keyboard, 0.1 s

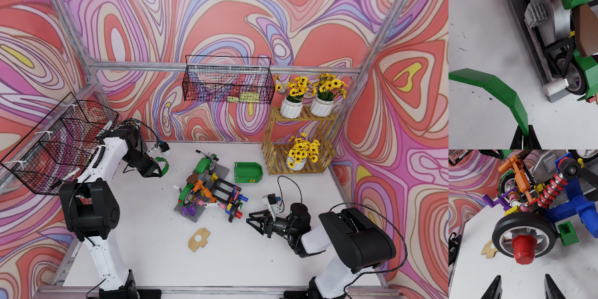R 123 743 347, -92 20 33, 38 54 75, 38. L -250 658 493, 46 88 12, 61 -21 -76, 3. Camera 818, 2 72 70, 100 -2 0

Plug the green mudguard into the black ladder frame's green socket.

L> d10 r6 s5 l3 x3
